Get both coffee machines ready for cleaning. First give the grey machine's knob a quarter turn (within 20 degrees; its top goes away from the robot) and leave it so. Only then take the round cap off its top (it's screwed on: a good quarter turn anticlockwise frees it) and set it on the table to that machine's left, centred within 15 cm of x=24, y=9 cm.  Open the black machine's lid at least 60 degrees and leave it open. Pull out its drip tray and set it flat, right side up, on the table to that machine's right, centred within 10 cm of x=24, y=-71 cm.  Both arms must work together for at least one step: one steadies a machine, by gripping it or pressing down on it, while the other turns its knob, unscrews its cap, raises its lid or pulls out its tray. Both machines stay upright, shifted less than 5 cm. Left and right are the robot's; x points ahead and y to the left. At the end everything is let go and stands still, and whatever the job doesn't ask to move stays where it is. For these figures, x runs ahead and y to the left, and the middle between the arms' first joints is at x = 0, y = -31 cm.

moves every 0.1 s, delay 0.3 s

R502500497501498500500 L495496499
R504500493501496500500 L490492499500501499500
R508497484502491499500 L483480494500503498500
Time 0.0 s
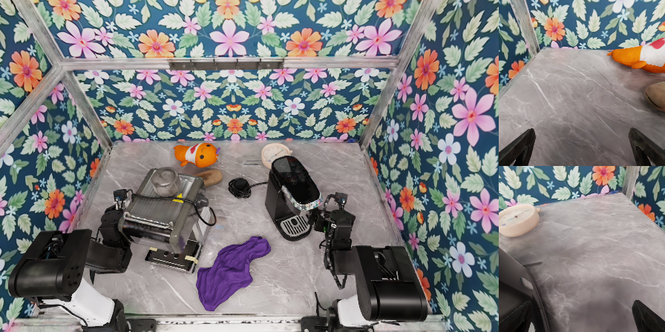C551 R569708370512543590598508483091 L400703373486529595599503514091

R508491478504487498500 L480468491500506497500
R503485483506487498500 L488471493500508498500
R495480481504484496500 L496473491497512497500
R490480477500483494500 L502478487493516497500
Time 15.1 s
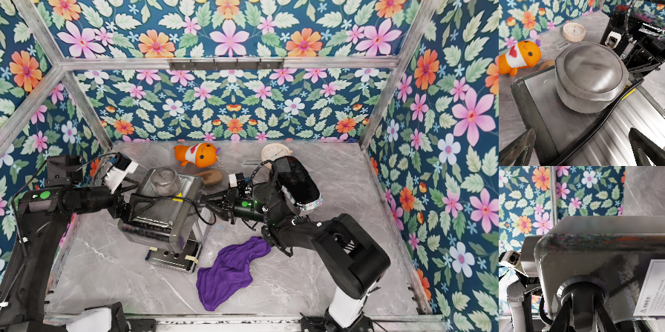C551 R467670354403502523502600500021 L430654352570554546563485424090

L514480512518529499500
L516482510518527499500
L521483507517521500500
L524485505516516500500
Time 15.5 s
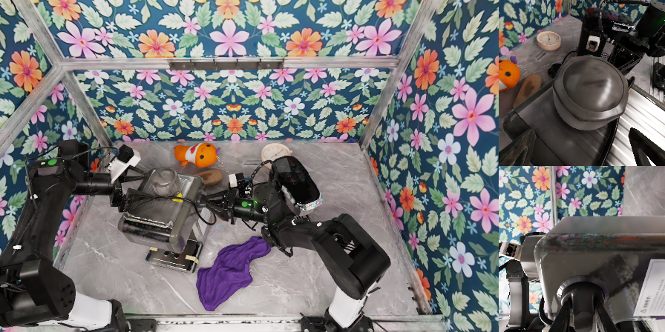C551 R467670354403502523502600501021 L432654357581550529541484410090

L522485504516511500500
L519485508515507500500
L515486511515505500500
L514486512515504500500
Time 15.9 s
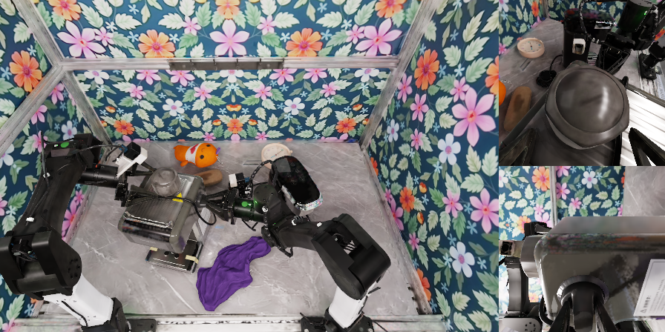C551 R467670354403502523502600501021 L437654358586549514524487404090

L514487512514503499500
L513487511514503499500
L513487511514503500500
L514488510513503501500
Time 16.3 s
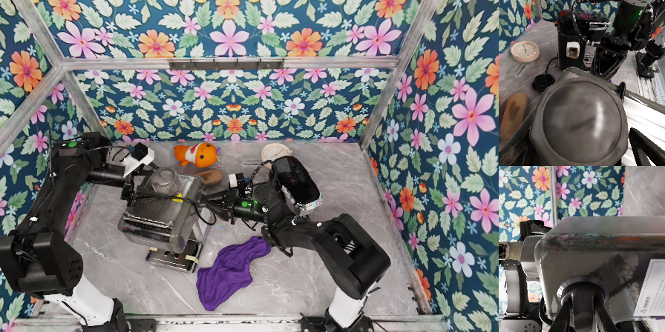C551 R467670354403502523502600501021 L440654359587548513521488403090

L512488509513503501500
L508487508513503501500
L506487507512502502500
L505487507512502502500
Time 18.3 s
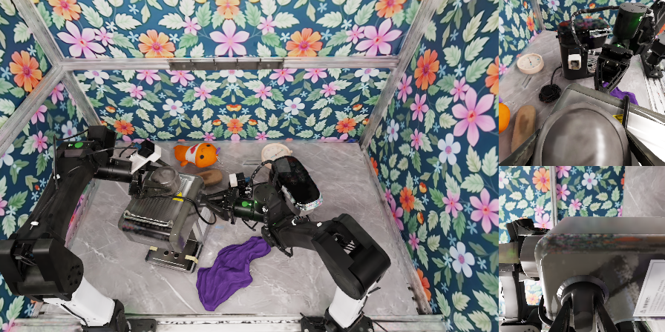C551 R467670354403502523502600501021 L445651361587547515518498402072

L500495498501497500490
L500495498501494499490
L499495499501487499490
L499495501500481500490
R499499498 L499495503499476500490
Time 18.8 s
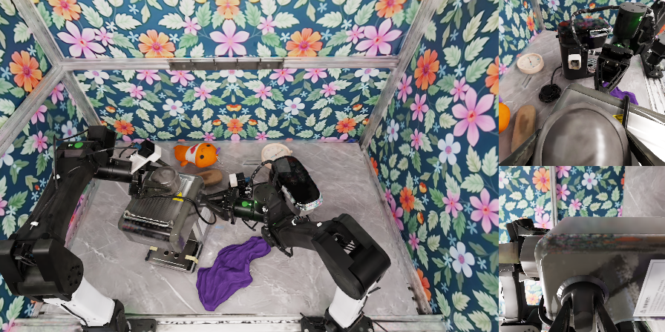C551 R467670354403502523502600501021 L445651360587547516519498402072

R499499497 L499495504499473500490
R499499497 L498495505499471499490
R499499497 L498496506498471498490
R500499497 L497497507498470497490
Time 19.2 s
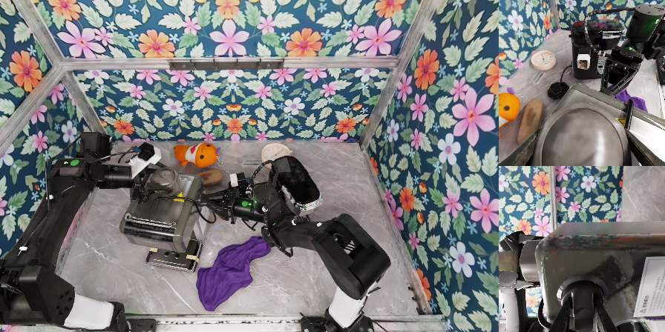C551 R467670355403503525503600500021 L445651360582547533537501407072

R499499497 L497497506498470497490
R499499496 L497496505498470497490
R499498496 L497497505498471497490
R499499496 L496497504498471496490
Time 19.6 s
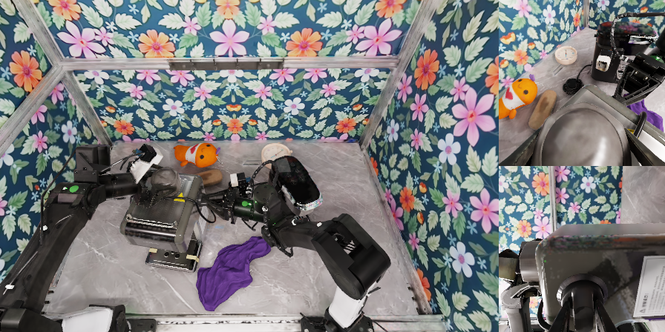C551 R467670355403503525503600500021 L445651360571548552558502419072

R499498496 L496497504499470496490
R498498496 L495497504499470496490
R498498497 L495497504500470496490
R498498497 L495497503500470496490
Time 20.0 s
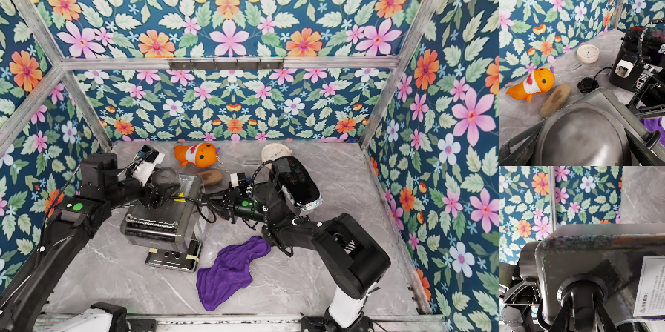C551 R468671355403503525503600500021 L445651361554548569578503437072

R499498497 L495497503501470496490
R498498497 L495497503501470496490
R498498497 L495497503501471496490
R499498497 L495497502501471496490
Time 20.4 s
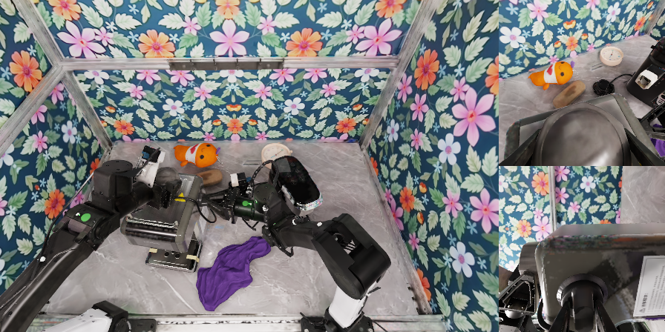C551 R468671355403503525503600500021 L444651361530549582593503465072

R499498497 L495497502501471497490
R499498497 L495498502501470497490
R499498498 L495499502501470497490
R499498498 L495500501501470497490
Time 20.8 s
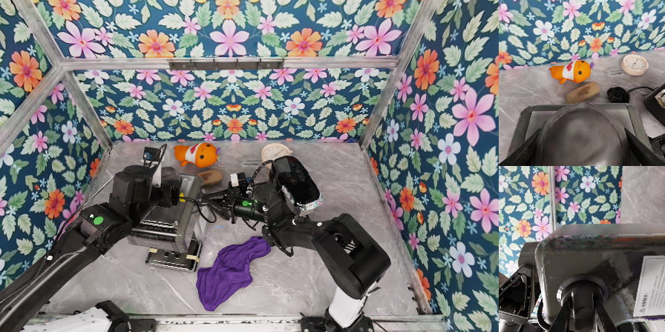C551 R468671355403503525503600500021 L444650361510548587599503487072

R499499498 L495500501502470497490
R499499498 L495501501502470497490
R499498498 L495503500502470498490
R499499498 L496504500502471498490
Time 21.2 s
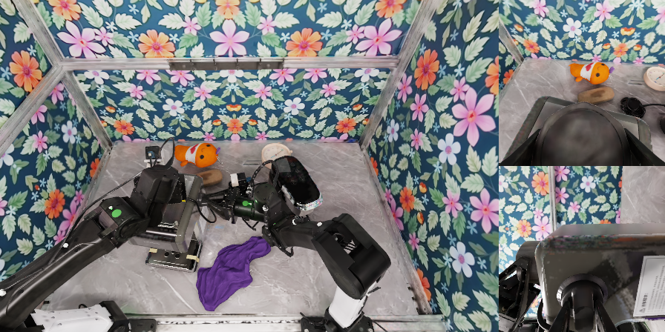C551 R468671355403503525503600500021 L443649361483547586598503518072

R499499498 L496505500502472498490
R499499497 L497506500502477498490
R499499497 L497507499502481498490
R499499498 L498505499502488498490
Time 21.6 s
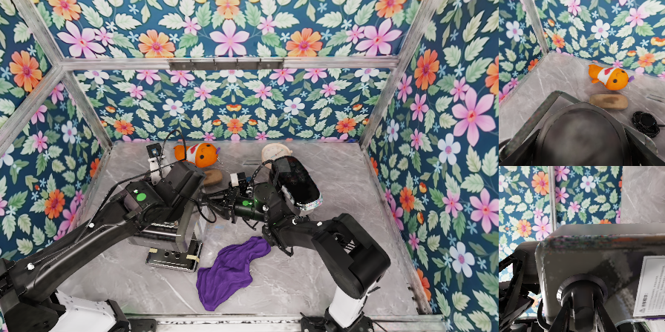C551 R468671356403503525503600500021 L443648361460547579590503544072

L499502500502492499490
L499493502501496499490
L500485502501497500490
L501475502501504500490
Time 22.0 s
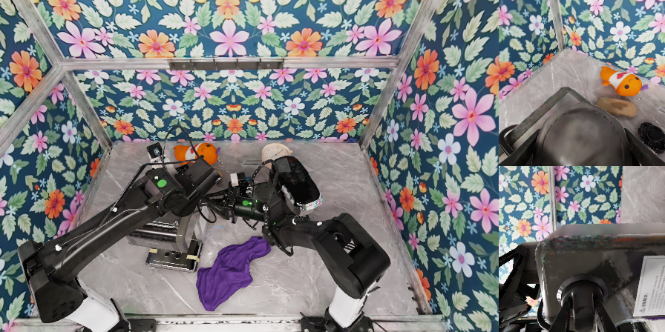C551 R468671355403503524503600500021 L442649361451547573583502555072

L501471502500510502490
L502474503500514502490
L502472503501516501490
L502479503501512501490
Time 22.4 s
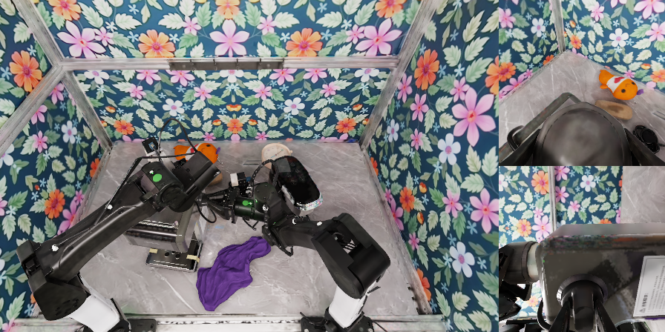C551 R468671355403503524503600500021 L442643360452547574584499555072

L501489504501507502490
L501499506500502504490
L501503506500500503490
L499502506
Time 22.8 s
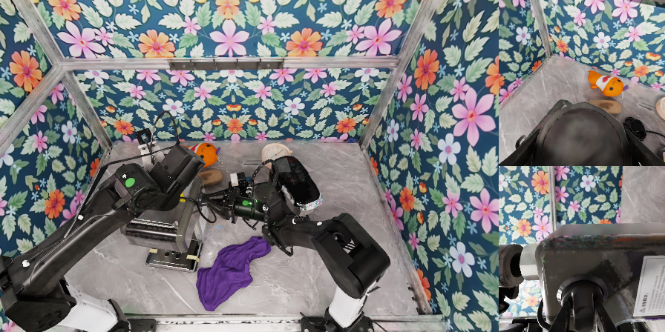C551 R468671355403503524503600500021 L443634359465548581591498541072

L499502506
L499503505
L500503504
L500503503
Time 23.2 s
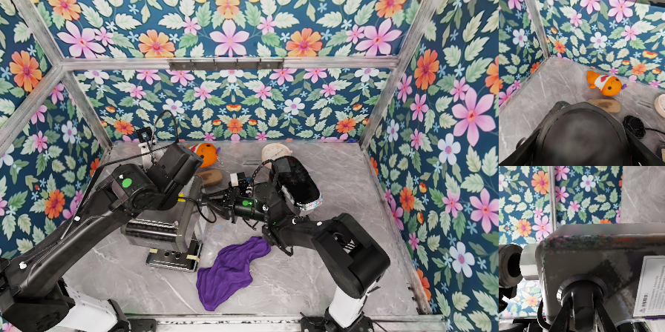C551 R468671355403503524503600500021 L443634360466548581592499540072

L499502502
L498500501
L497499500
L498498500
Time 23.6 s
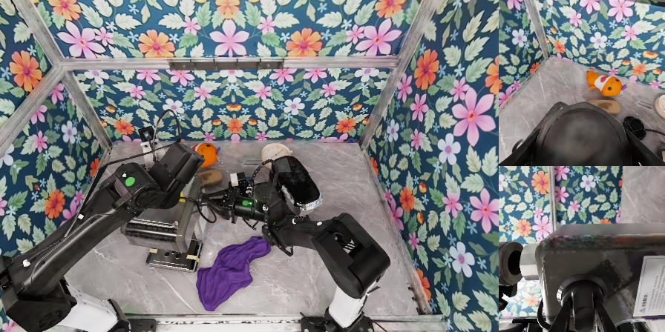C551 R468671355403503524503600500021 L444635361465548581592499540072

L498499500
hold
hold
hold
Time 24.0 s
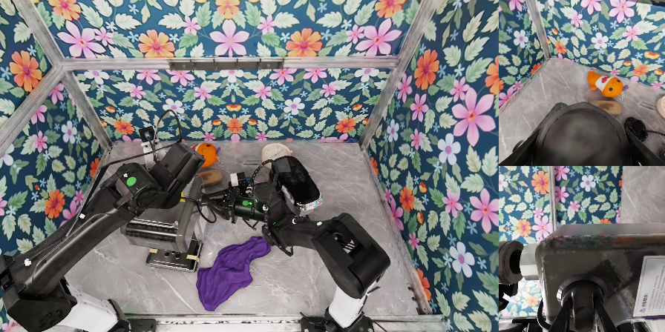C551 R468671355403503524503600500021 L443635361464547581591500541072

hold
R501499500500500500514 L494500497499502500490
L488500495500503500490
R500500500500500500524 L475499490500507500490
R501505502497502499512 L467494485501510497490
R501508503496502498507 L472491486501511495490
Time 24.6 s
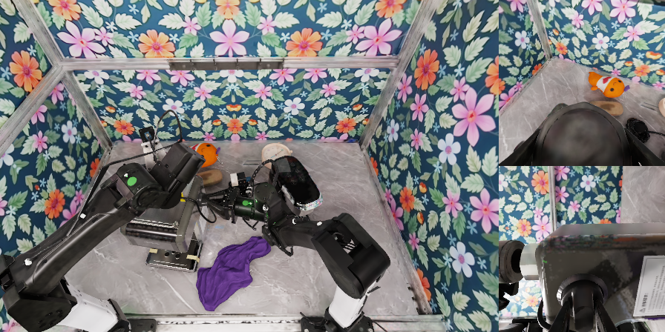C551 R467669355403501523501600502033 L442637361463547580591503541072

R501508503496502497505 L475490487502514495490
R501509503496502497505 L478495490501516496490
R501508502497502497500 L474501489499518498490
R501506502498502498500 L487497493500516497490
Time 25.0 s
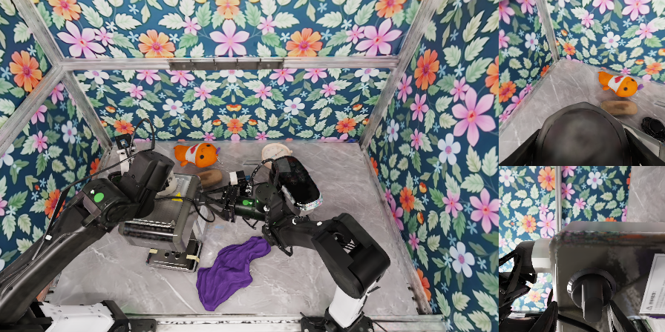C551 R467668355403499522500600503046 L428635356466546582593502537072

R501503501 L490495493501518497490
R501501501 L489497493501520497490
R501499500 L480501491501521497490
R505498499 L480504489502524496490
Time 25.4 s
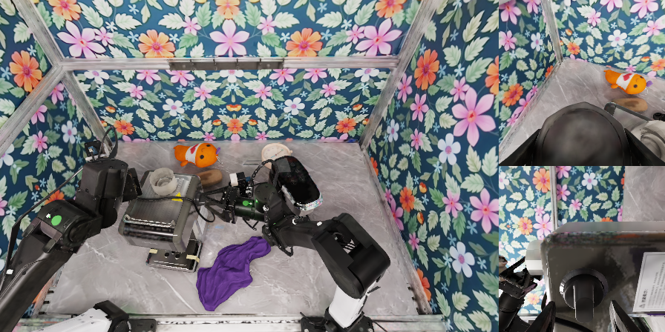C551 R468670355403502523502600500048 L416637352470547583595503532072

R508498497 L489507491504528496490
R509498497 L499510495504529497490
R511498493501501501500 L507515499505532497490
R514499490501502501500 L511516501507533498490
